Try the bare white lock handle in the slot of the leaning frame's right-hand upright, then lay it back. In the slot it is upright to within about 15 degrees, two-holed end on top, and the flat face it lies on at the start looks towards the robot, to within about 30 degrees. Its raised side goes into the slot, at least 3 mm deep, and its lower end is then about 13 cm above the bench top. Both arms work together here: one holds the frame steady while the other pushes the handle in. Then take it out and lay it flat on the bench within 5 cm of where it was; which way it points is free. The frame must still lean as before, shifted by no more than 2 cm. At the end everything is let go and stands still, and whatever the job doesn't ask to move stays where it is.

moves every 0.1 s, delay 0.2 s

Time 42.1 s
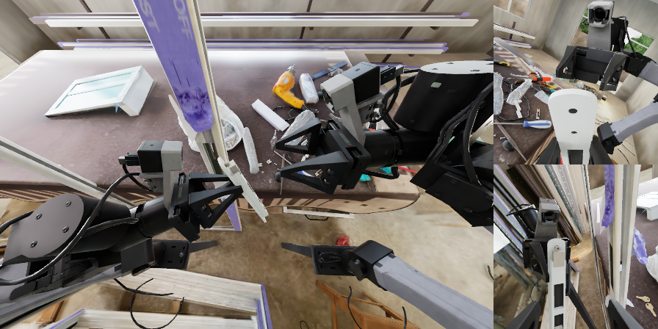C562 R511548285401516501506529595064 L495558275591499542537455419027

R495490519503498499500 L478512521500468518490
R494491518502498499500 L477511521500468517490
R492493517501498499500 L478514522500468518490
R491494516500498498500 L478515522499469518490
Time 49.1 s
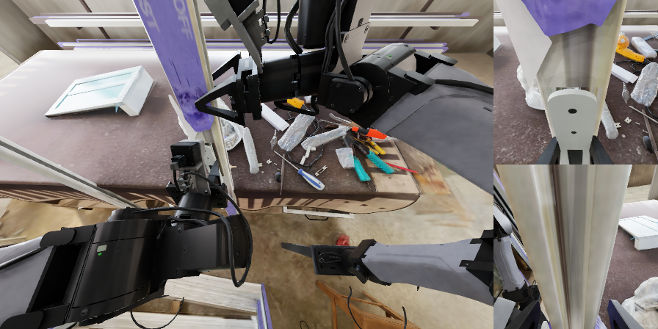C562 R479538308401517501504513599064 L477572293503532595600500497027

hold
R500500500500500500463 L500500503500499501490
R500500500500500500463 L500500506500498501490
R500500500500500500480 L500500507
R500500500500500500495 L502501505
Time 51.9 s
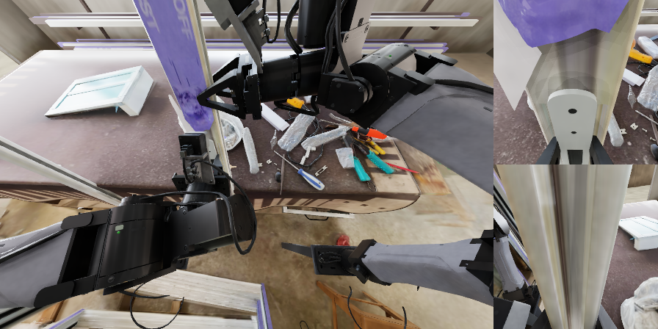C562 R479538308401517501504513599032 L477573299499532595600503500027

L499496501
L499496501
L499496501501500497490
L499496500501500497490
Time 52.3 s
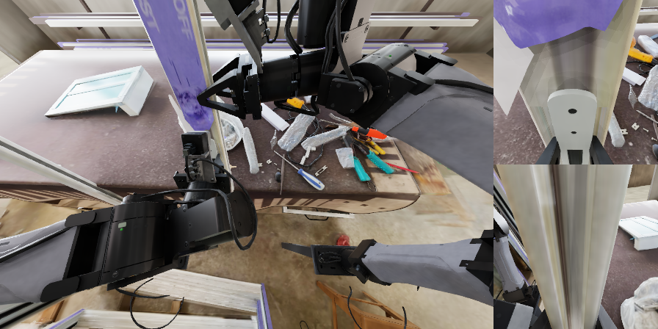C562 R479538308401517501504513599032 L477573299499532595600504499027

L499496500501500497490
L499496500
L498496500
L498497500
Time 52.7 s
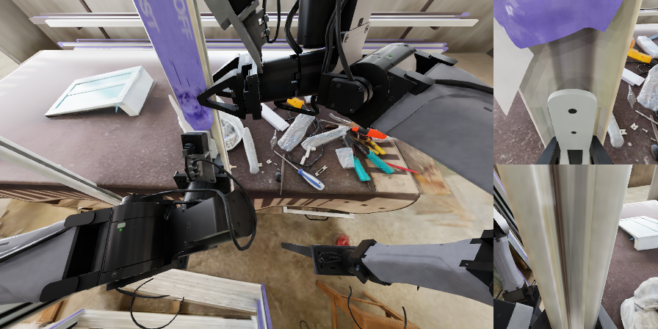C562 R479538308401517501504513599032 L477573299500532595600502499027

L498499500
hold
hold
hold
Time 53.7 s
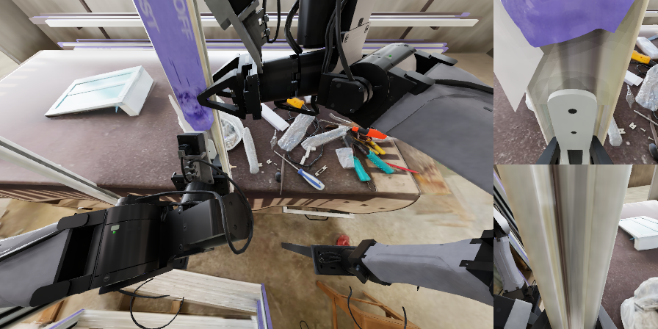C562 R479538308401517501504513599032 L477574297501533594600501498027

R502499500500500500525 L500492489502498500490
R505499500 L500493490502497500490
R513498500 L500494490503497501490
R522496500 L500493489503498501490
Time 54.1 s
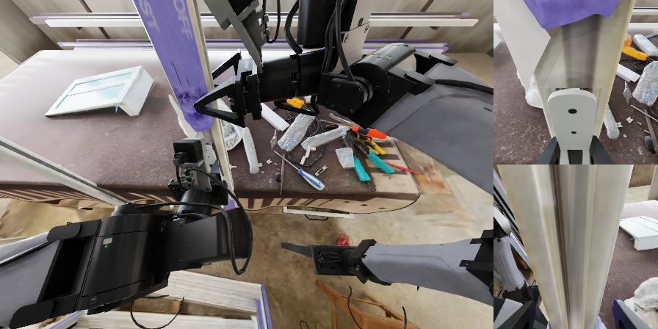C562 R479538308401517501504513599074 L477573294502534594600499498027

R534495498 L501493488503498501490
R545493495 L502492487503498500490
R549495487499497500500 L504491487504500499490
R547500479497495499500 L505490487504503497490
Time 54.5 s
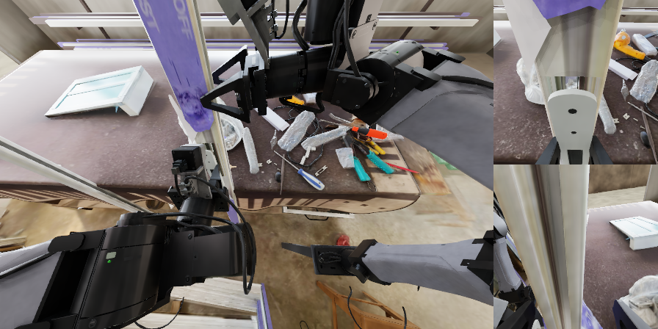C562 R485536312401516505507512599074 L478573290502534594600498498027

R538509474495494498491 L506486489505509494490
R531515472493494498491 L507483490505514491490
R525519471492494498495 L508481491505518489490
R523519471491495498500 L514481490505521488490
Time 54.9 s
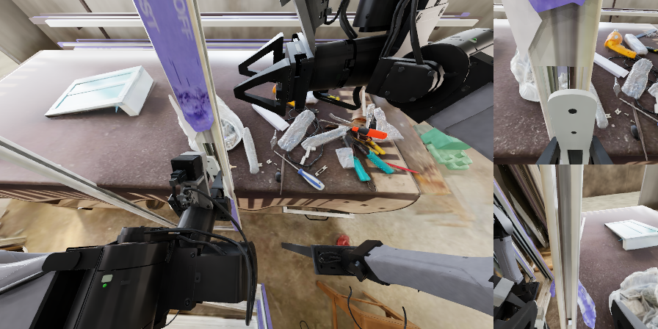C562 R496534309401515506507511599065 L479572287511533594599493491027

R523518471492496498500 L522483488504524489490
R524517471492496498500 L526485487503526489490
R524517471491496499500 L528483486503527488490
R523517472491496499500 L529482485503528487490
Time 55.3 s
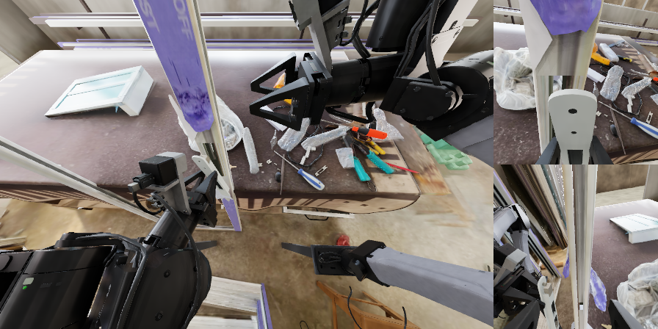C562 R501537303401516504506516598065 L479568285532526591594482472027

R522519471491497499500 L529481484503529486490
R521519471490497499500 L528480485502529485490
R520520469489497499500 L527478485502530484490
R518520468488496499500 L527477484502531483490
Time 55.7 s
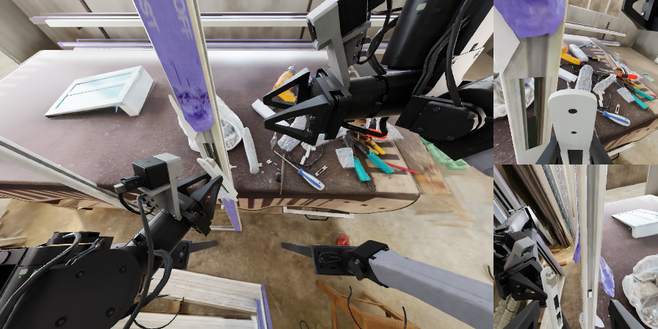C562 R507541298401516504507519598065 L483566282554520582583473452027

R516523465487496498500 L528476483503532483490
R515525464486497498500 L528475482503533483490
R514527463485497498500 L529473480504534482490
R513527463485497499500 L528471478504535481490
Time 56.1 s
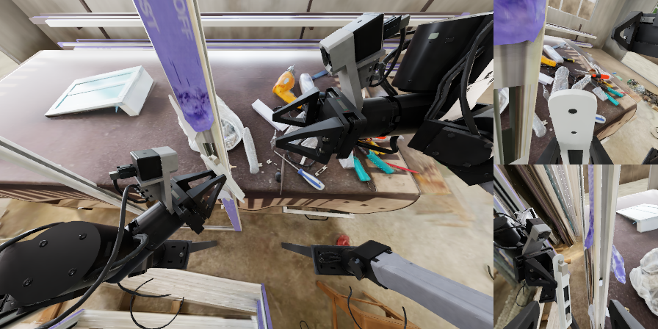C562 R510544291401516502506524597065 L486564283571513569569464437027

R512527464485497499500 L527469476505536480490
R512526464485497499500 L525466475505537479490
R509519472488497500500 L521468475505530482490
R508518474489497500500 L520468473504529483490
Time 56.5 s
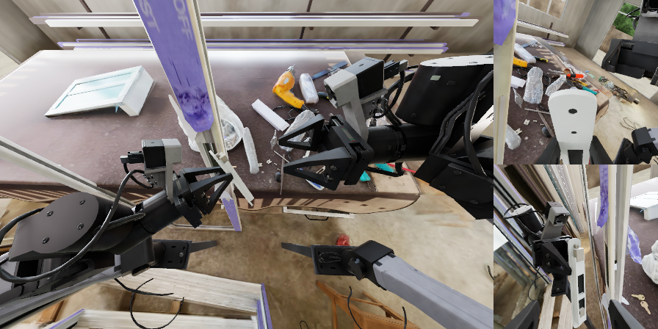C562 R513551283402517502507533594065 L490562283585503552549457424027

R507518475489497500500 L518471475504527484490
R507519475489497499500 L516474479503526484490
R506514479492497500500 L511477482503520487490
R505513480493497500500 L510477480503519488490
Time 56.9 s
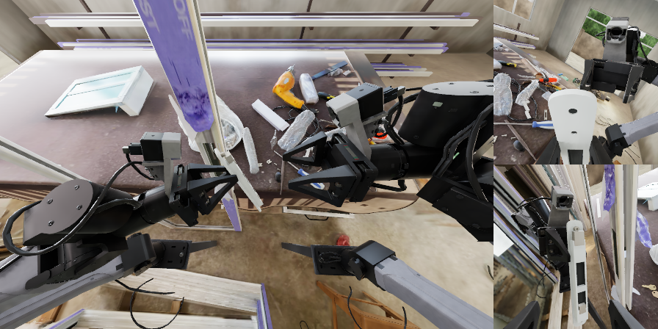C562 R515554278402517501508539592065 L494559280593493536529454416027

R505515481492497499500 L508476481504518489490
R505515481492497499500 L506477484504516489490
R505515481493497499500 L506480486503515490490
R505517481492497499500 L506483485503515491490
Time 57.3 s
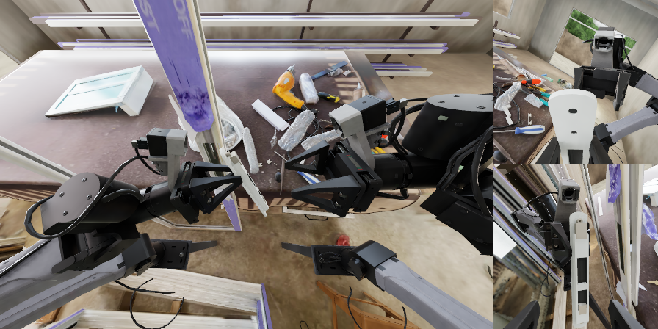C562 R516555276401517501508540591065 L495556279596486526517453413027

R504518481491497499500 L506484486502515491490
R504516483492497499500 L504485487502513492490
R503514486493497499500 L503485487502511493490
R503511489494497499500 L502485487503509494490
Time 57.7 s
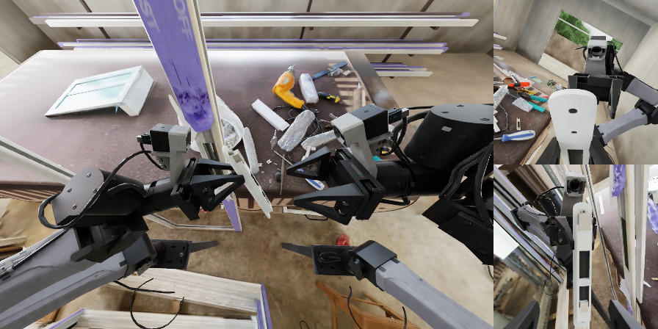C562 R517556273401517500508543590065 L497556278597483519508452413027

R503512490494497499500 L502488489502508496490
R503512490495497499500 L502492491502507497490
R503512490495497499500 L502493492501506498490
R502510490495497499500 L502493493501505498490
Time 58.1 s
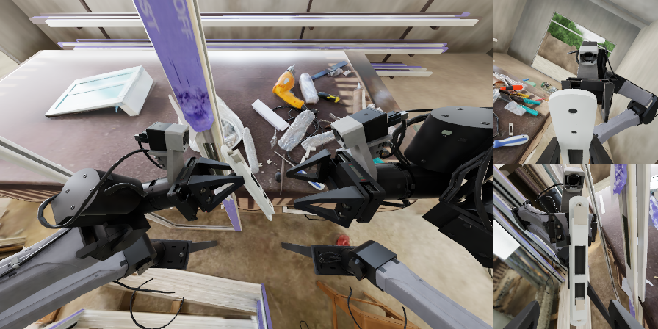C562 R517557272401517500508543590065 L497554277597480515504453412027

R502506493496498500500 L501494495501503498490
R501503495497498500500 L501495497
R501502498 L500496499
L500497499
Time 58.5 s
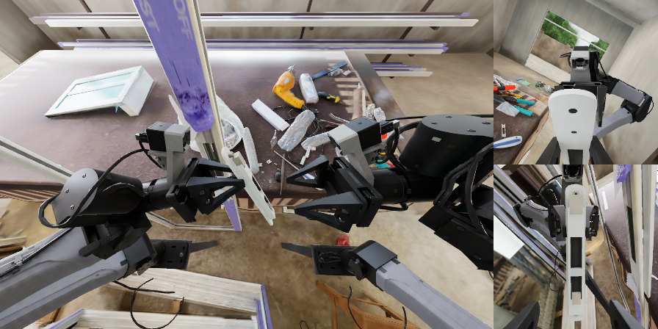C562 R517559270402517497506547588065 L497553275597478511499454411027

L501498500
hold
hold
hold
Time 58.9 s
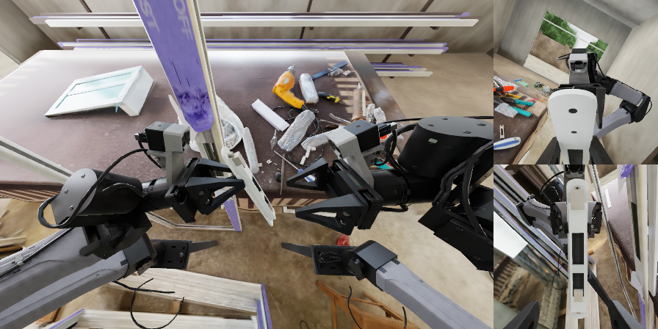C562 R517559269402517496505548588065 L497552275597478511499454411027

hold
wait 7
R489501500
R480503501
R475505503
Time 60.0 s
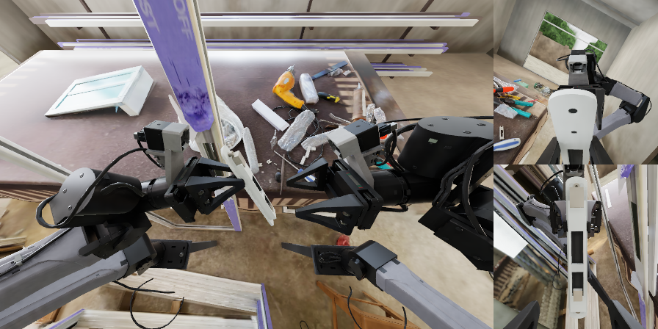C562 R517559269402517496504548588065 L497552275597477510499454411027

R478505508502503501500
R482502512502505502500
R484500512503506502500
R486497509504505503500
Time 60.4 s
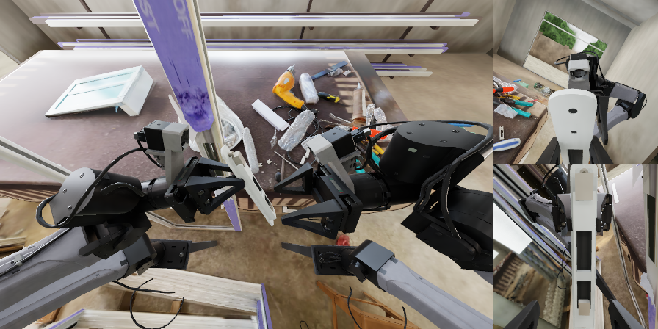C562 R510562268402518491501550586065 L497552275597477510499454411027

R487497508504505503500
R488498509503505502500
R488499509503505502500
R488498508503504502500
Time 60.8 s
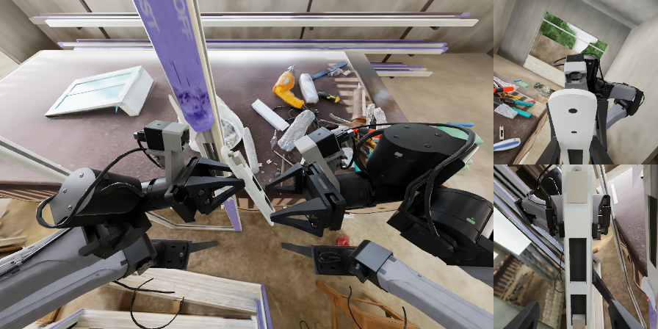C562 R507563268402518491501550587065 L497552275597477510499454411027

R491497507503504502500
R494497507503504502500
R496497507503504502500
R496497507503504502500
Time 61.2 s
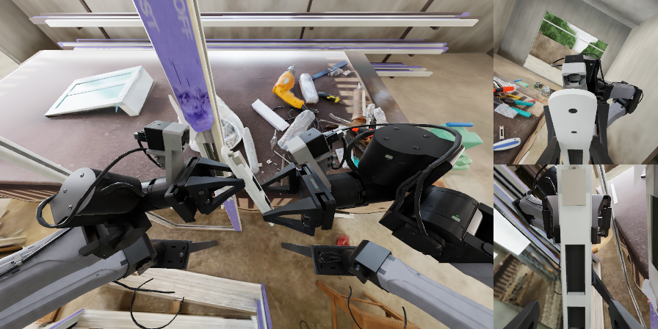C562 R505563269402518492502550587065 L497552275597478510499454411027

R496497506502504502500
R497497506502504502500
R498498505502503501500
R499498504
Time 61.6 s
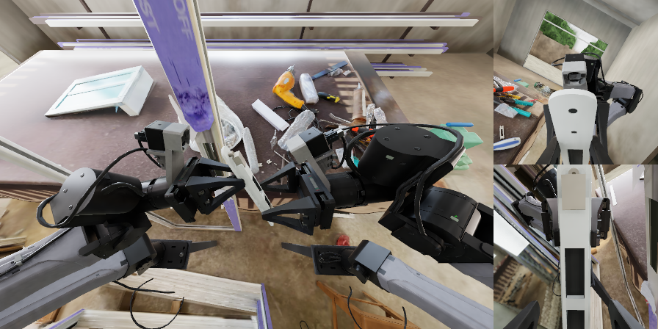C562 R504563269402517493502549587065 L497552275597478511499454411027

R499499502
hold
hold
hold
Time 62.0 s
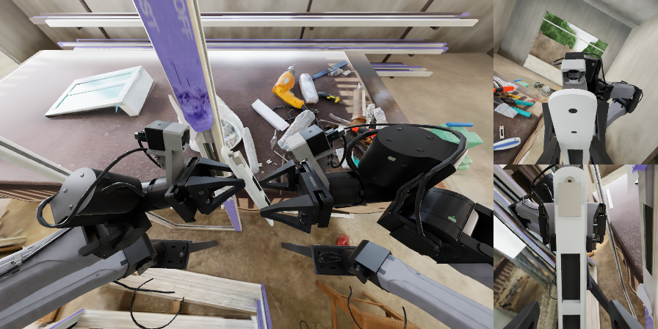C562 R504562270401516496504547588065 L497552275597478511499454411027

hold
R500500499500499500460
R500500499500499500460
R500500499500500500460
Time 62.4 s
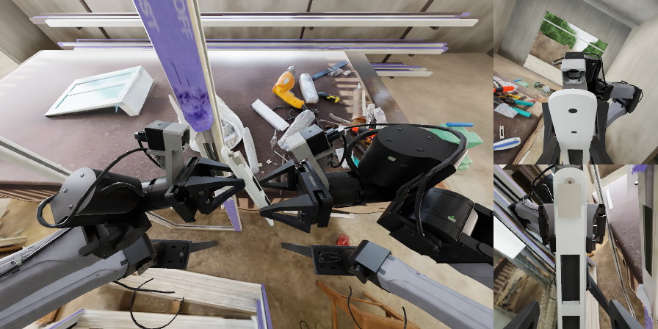C562 R504562270401516496504547588046 L497552275597478511499454411027

R500500500500500500474
R500500500500500500480 L499499498
R500500500500500500481
R500500500500500500481
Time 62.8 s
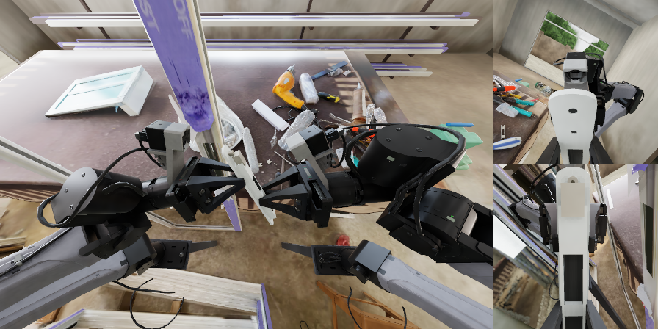C562 R504562270401516495504548588021 L498552276597478511500453412027

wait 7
L500499499501501500538
L500499499500501500538
L500499499500501500531
hold
hold
hold
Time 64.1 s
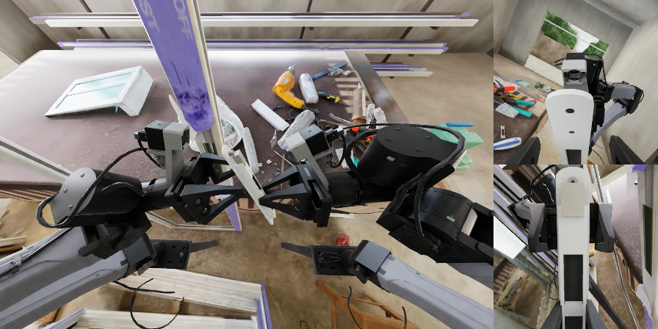C562 R504562270401517496504547588021 L497552276597478511500453412064

hold
R504504506499502498490 L486504498
R507508512499503496490 L471508497
R507508511499503496490 L472510497
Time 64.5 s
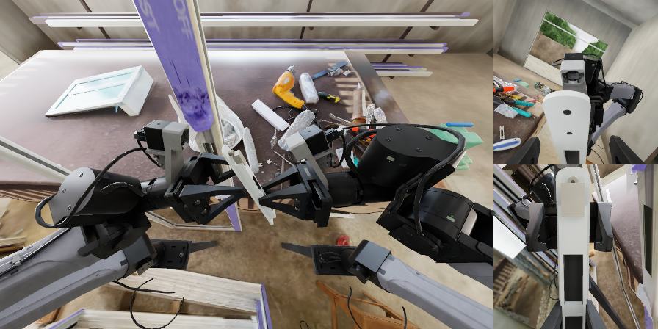C562 R504562270401517496504548588021 L497551275597477510499454411064

R512513519498505492490 L481520497496501503500
R516516525498506490490 L492526498494503505500
R517516529498506489490 L495528501493502506500
R518514529499506488490 L495526503493501505500
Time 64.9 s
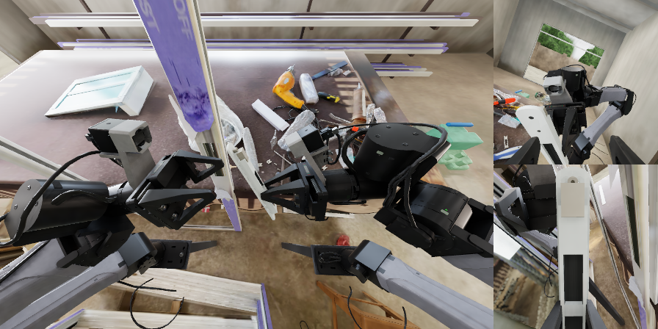C562 R506568276403524501513551585021 L488548273596472509497460408064

R519514527500505488490 L495521501494501504500
R521515530500506487490 L495521502493501504500
R520519532499507486490 L496521503493500504500
R518520533498507485490 L496521504493500504500
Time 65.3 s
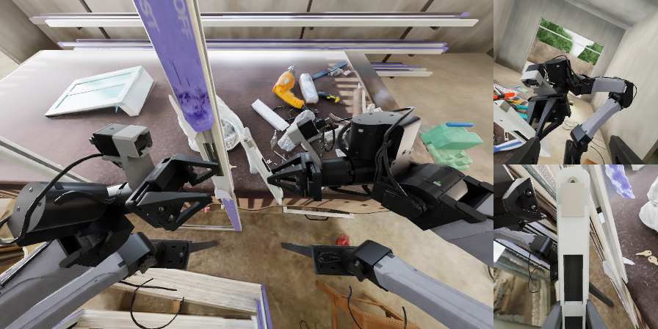C562 R512575287407536509527551581020 L486550273596474508497459409064

R516519532498507485490 L497521504493500504500
R512518534499508485490 L499521505493500504500
R509519535499508485490 L500521505493500504500
R507517534499508485490 L500520505493500503500
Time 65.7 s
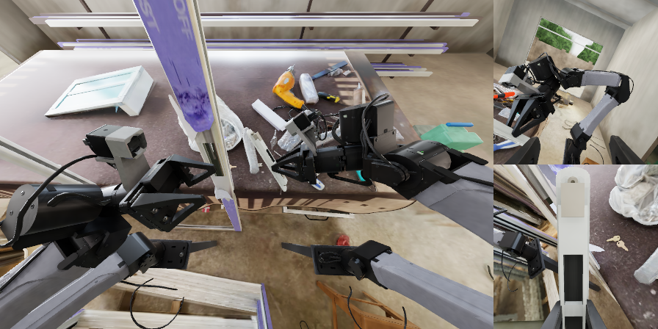C562 R516583298415550515542549576020 L484550272596474508497459409064

R505518537498509485490 L500520506493499503500
R504517538498510485490 L501519505494499503500
R502517536498509485490 L501517505494499503500
R502518536497510485490 L501514505495499502500
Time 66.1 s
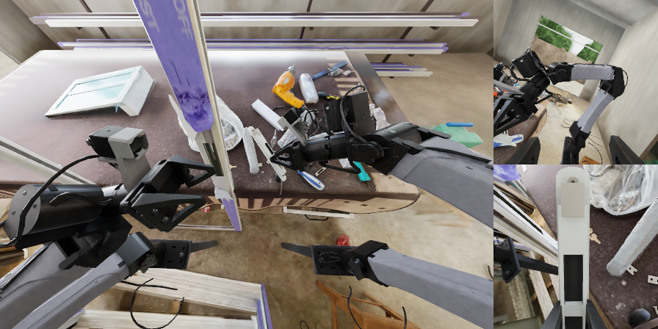C562 R517591310425563521556544570020 L484551273596475508496458410064

R501519536497510485490 L500509504496499502500
R501518535496510486490 L500506503497499501500
R502519535496511485490 L500503502
R502519536495511485490 L501503502
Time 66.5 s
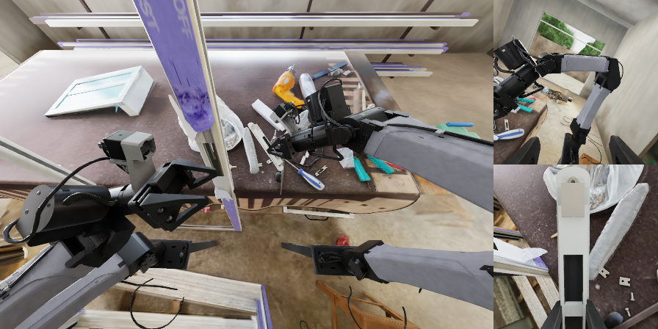C562 R517599322438574525569536564020 L484554273597477509497455411064

R502518534496511485490 L501502502
R503520534495512485490 L500502502
R504522533494512484490 L500501501
R504521532494512484490
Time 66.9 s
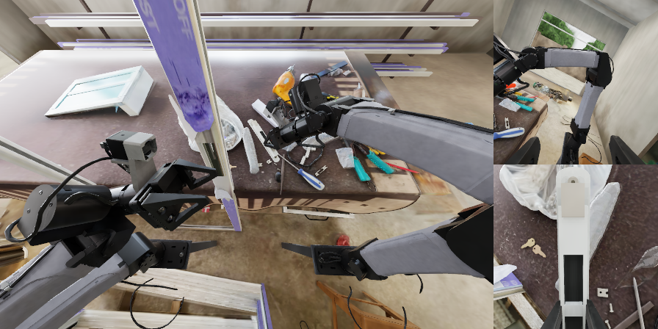C562 R516606334452583529579527555020 L484555273597477509498454411064

R505523532494512484490
R506524531494512483490
R506523529494511483490
R507526528493511483490
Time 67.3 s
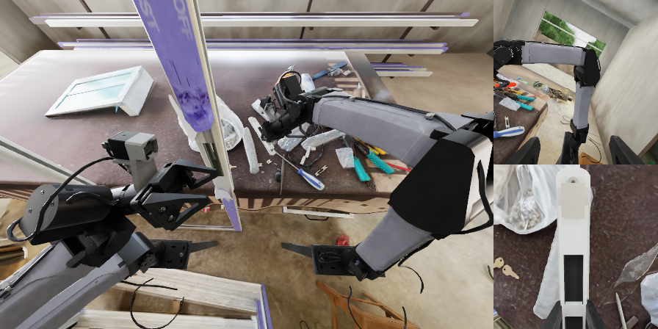C562 R515613346466589530587517546020 L484555273597477509498454411064

R509529524493511483490
R510528520493511484490
R512529511493509487490
R512527504493507489490
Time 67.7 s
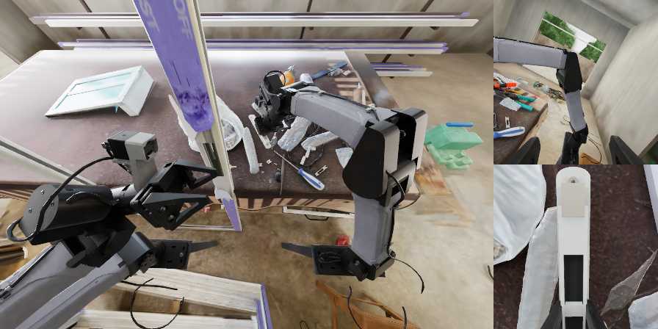C562 R514621358481593531593507537020 L484555274597477510498454411064

R511524499494505491490
R509520500495504492490
R508514499496504494490
R506512499497503495490
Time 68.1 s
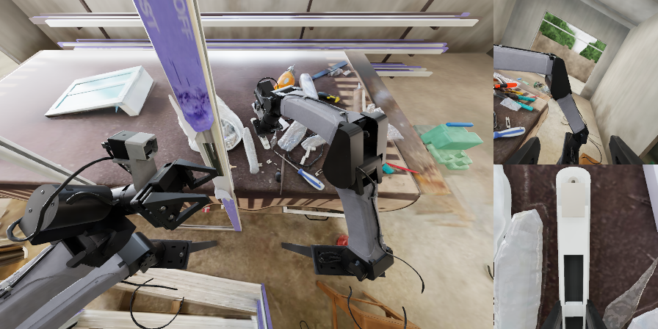C562 R515629361489595528595501533020 L484555274597477510498453412064

R506510497497502496490
R505511497497502496490
R505513497497502496490
R505515498497502496490
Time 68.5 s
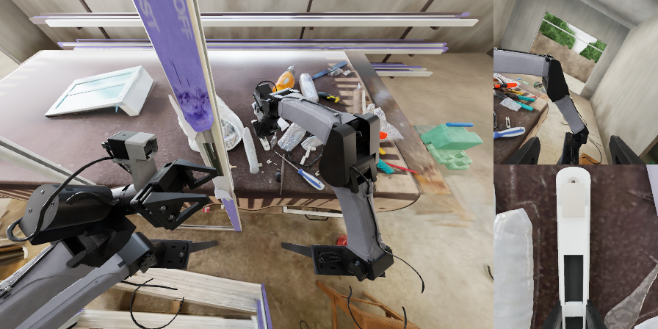C562 R516631361491596528595500531020 L484555274597477510498453412064

R505516498497501497490
R504513499498501497490
R504509499499501497490
R504508499499501497490
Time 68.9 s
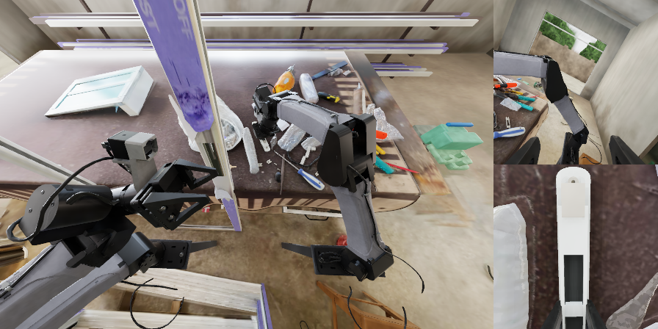C562 R516634361492596526595500531020 L484555274597477510498453412064

R504509499499501497490
R504509498498501497490
R504509498498501497490
R504508497498501498490
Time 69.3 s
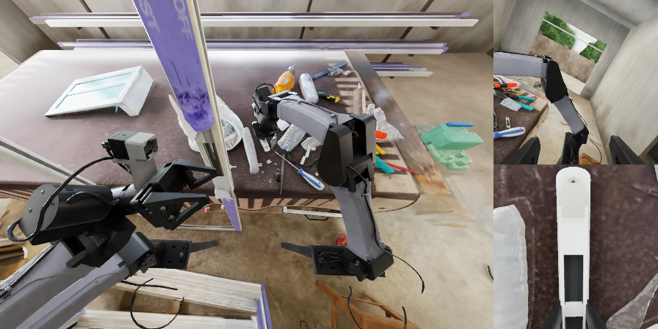C562 R516634361492596527595499531020 L484555274597477510498453412064

R503505498
R502501498
R502501498
R502501498
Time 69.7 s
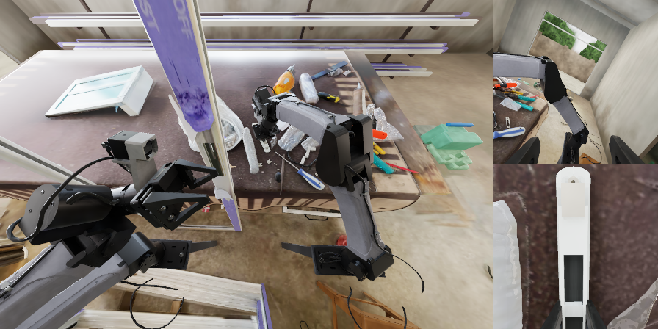C562 R516636361493596526595498530020 L484555274597477510498453412064

R501501498
R501501498
R501501498
R501501498
R501501498
R501501498
R501501498
R501501498
R501501498
R501501498
hold
R501501499499500500515
R501501499499500500515
R501500499500500500513
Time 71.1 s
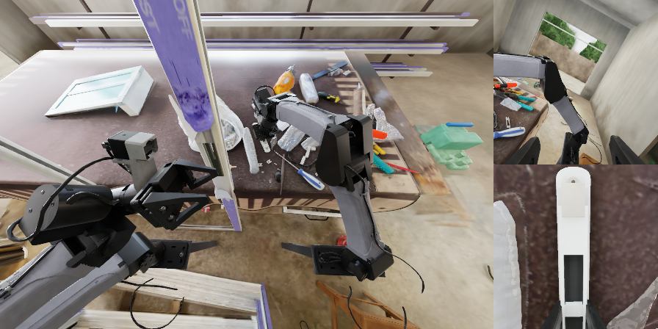C562 R517636361494596526595498530021 L484555274597477510498453412064

R500500500
hold
hold
R501488498
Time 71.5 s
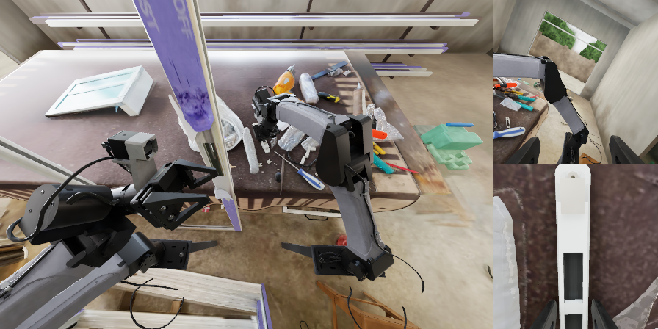C562 R517636360494597526595498530034 L484555274597477510498453412064

R501477495
R501463495
R501449496
R498431500503500502500
R496420503505500503500
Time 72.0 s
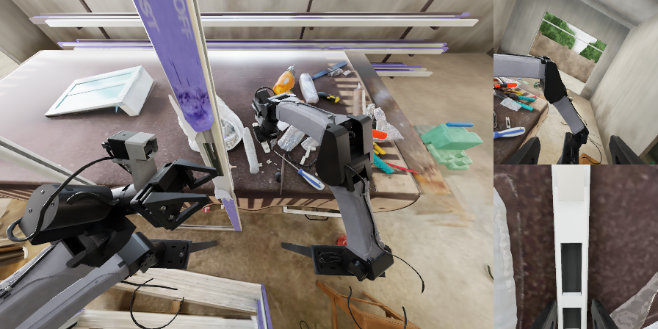C562 R518635358496598521595497530034 L484555274597477510498453412064

R497435502505500502500
R500463495
R503488490
R501491493
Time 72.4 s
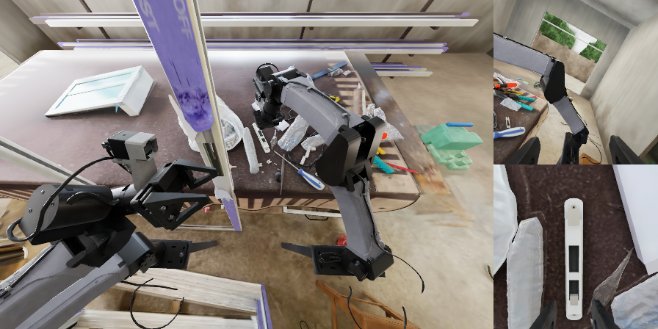C562 R517617361493596527595498530034 L484555274597477510498453412064

R499489497
R498489499
R498489501
R498489502
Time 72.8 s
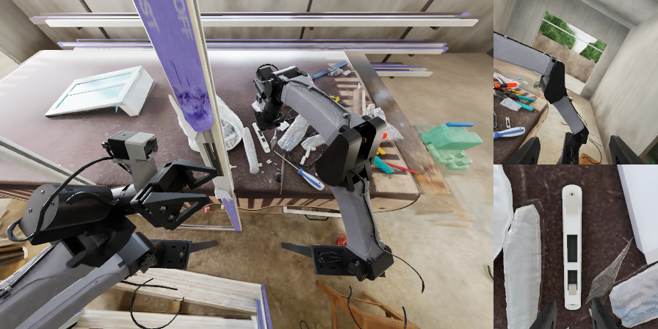C562 R518618358495597524595498530034 L484555274597477510498453412064

R499489502
R499489503
R499489503
R499490502
R500493501
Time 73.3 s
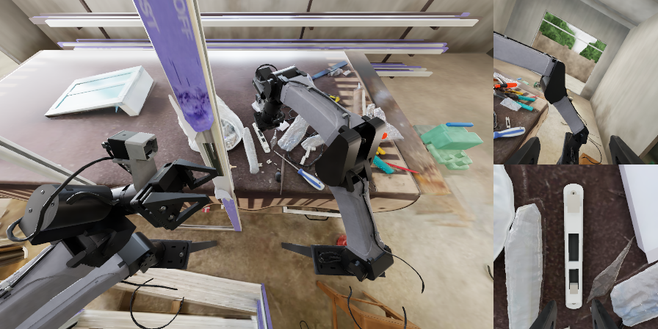C562 R517617359495597524595497530034 L484555274597477510498453412064

R500496500
hold
R501503499
R500503499
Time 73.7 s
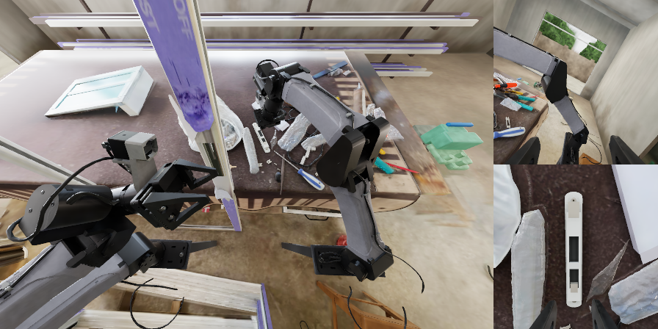C562 R517614359494596526595498530034 L484555274597477510498453412064

R500503499
R501503499
R501503498
R501503499
R501503499
R501502499
R500502499
R500502499
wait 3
